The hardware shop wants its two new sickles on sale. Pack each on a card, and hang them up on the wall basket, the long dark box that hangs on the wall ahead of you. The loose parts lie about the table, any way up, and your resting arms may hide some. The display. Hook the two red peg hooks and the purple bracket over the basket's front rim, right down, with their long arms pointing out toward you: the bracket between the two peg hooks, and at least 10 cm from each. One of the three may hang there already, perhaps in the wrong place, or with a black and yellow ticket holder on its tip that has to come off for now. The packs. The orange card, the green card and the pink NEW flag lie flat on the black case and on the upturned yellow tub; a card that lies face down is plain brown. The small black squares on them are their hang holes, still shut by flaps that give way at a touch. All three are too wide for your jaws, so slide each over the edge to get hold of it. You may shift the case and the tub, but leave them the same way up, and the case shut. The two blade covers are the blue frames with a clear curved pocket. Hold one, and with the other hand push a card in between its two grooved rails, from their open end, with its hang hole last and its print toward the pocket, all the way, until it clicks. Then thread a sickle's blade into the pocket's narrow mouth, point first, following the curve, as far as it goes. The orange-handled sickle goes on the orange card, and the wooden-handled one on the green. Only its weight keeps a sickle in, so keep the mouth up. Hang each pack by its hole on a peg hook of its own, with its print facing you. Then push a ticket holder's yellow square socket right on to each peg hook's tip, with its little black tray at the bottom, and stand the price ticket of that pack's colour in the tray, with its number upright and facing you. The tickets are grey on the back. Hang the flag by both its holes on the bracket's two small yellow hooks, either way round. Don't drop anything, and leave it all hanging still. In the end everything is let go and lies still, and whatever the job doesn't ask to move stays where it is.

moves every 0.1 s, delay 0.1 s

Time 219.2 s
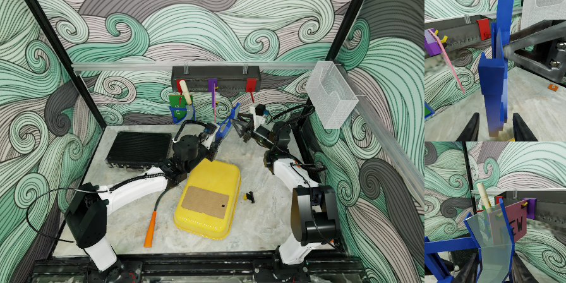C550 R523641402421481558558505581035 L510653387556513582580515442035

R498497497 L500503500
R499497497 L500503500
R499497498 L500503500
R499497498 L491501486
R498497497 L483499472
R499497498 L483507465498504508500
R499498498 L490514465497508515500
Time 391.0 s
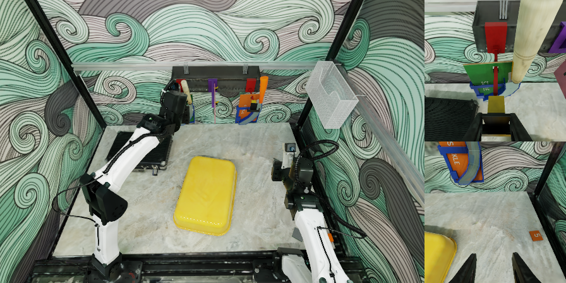C550 R568671370495536593600500505038 L469642418495542591600504504028

L498503502
L497505503
L498504503
L500501503
L501497504502500499490
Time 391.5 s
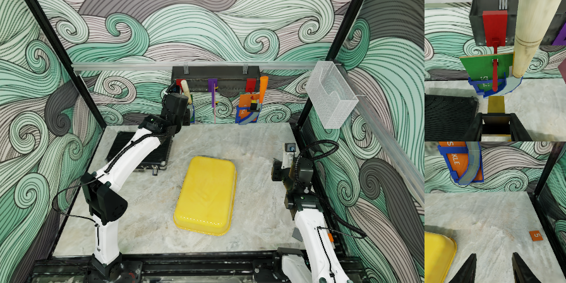C550 R568671370495536593600500505038 L469646418494544590600505504028

L501497505
L501498505501500499490
L500497507502500499490
L500497508503500498490
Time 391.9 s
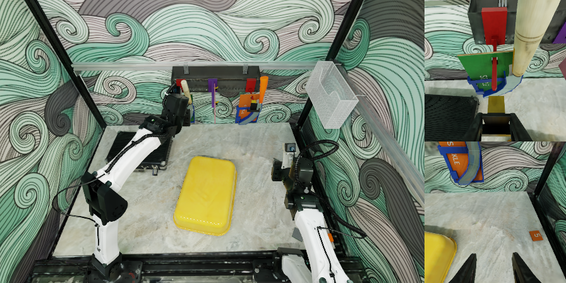C550 R568671370495536593600500505038 L469647418494545589600506503028

L499494510503500498490
L498492512504500498490
L498493513503500498490
L499490514503500498490
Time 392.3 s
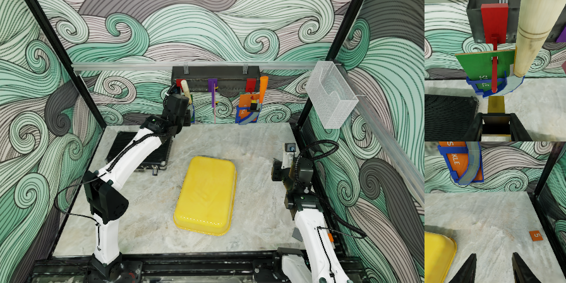C550 R568671370495536593600500505038 L469649420494545589600506504028

L500487511504501498490
L499487510503501499490
L499489510
L499490509
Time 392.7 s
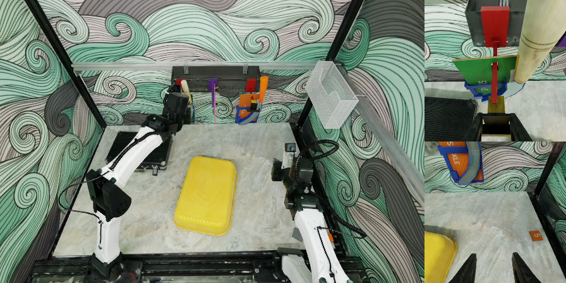C550 R568671370495536593600500505038 L469647423495544590600504504028

L498493506
L497495502
L498494502
L498494503
